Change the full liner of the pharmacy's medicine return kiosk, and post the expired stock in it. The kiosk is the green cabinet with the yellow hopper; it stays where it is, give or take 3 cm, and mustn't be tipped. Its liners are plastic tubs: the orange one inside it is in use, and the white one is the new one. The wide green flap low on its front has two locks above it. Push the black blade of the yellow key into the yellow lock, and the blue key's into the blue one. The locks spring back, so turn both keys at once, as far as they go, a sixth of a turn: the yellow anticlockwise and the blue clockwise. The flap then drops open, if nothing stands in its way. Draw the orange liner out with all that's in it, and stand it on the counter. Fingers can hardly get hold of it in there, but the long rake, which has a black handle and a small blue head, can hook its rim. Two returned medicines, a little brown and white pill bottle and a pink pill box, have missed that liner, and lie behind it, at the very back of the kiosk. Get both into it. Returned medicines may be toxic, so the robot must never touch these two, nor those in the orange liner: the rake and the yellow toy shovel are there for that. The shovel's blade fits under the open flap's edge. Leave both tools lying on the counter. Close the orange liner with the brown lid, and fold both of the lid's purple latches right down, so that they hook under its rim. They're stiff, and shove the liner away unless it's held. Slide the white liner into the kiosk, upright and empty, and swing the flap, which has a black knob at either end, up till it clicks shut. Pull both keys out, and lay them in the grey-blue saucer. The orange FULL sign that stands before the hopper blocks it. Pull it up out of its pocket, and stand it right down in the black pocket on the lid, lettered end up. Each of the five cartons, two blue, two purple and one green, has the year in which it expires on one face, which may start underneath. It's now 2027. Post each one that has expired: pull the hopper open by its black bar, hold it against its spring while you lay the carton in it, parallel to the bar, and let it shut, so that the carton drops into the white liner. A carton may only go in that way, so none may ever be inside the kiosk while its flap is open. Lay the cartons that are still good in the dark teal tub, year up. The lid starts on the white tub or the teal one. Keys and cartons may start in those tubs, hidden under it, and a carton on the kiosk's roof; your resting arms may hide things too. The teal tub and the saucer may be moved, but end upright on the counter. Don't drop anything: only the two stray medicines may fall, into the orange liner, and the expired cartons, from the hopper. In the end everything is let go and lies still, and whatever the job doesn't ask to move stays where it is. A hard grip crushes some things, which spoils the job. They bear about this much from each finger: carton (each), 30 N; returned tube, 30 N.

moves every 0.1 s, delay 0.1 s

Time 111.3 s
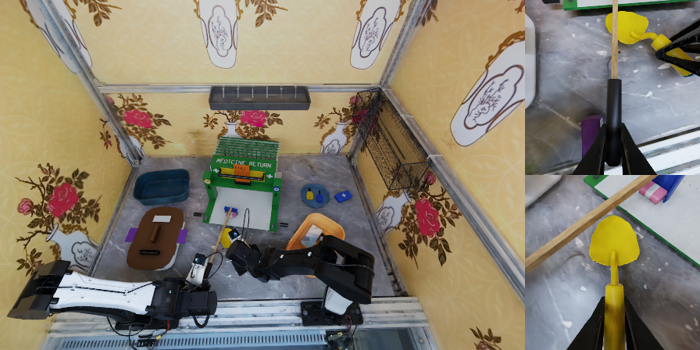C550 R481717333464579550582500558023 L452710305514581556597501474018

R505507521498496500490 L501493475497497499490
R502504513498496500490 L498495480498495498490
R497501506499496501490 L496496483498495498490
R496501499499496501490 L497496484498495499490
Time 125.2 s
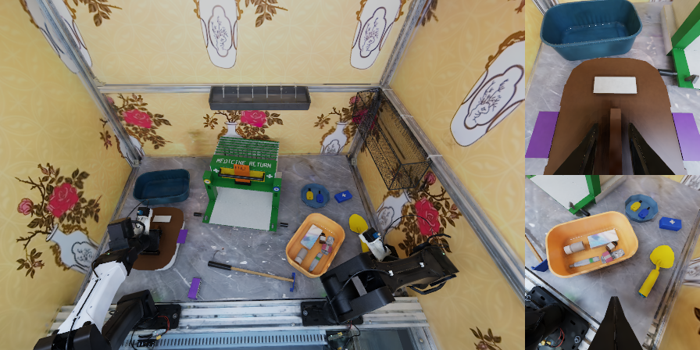C550 R584686320466575556583497555000 L400701348503572570600501496039

R496498499
R499499499
hold
hold
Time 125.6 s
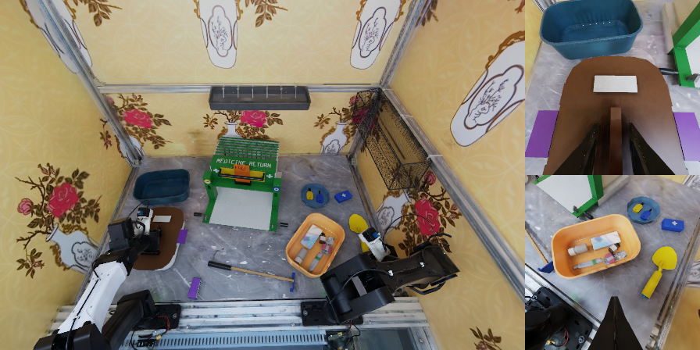C550 R583685320464575556583499555000 L400701348502572569600501496039

hold
hold
L501500500500500500462
L501500500500500500462
L500500500500500500483
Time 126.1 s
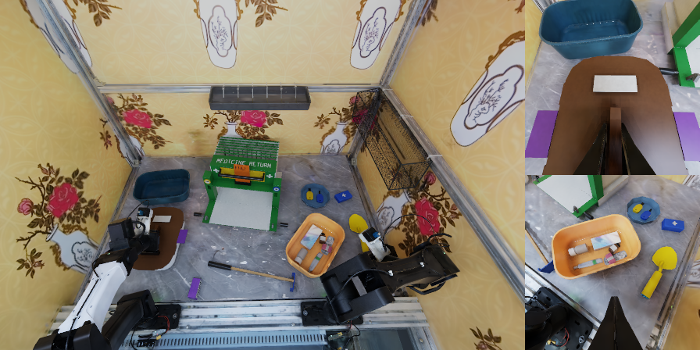C550 R583685320464575556583499555000 L400701348503572569600501496015

L499500499500500500489
L499500499500500500489
L499500499500500500489
L500480500502500501490
L500460501504500501490
L499460501504500501490
